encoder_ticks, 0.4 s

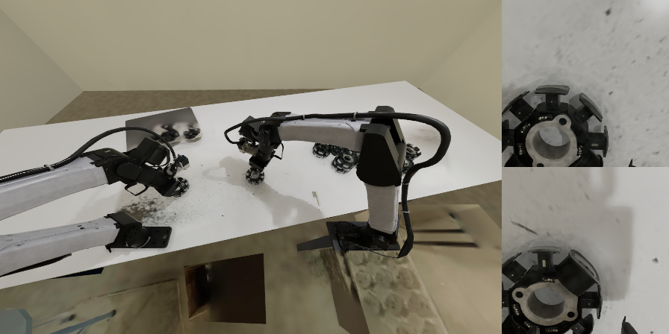R joints 53 126 102 -58 0 -4, 275 -28 58, 9 13 -99, 84 -54 0, 47. L joints -27 64 34 -47 2 10, 178 305 58, 19 -14 -97, -60 -80 -1, 46. Camera -61 1 573, 54 1 -84, 0 -100 -1
2653,3479,3214,1391,2049,2006,47,1743,2777,2440,1509,2073,2163,46

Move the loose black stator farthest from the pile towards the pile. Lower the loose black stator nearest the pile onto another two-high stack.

2656,3492,3195,1417,2055,2010,47,1746,2806,2411,1559,2077,2174,47
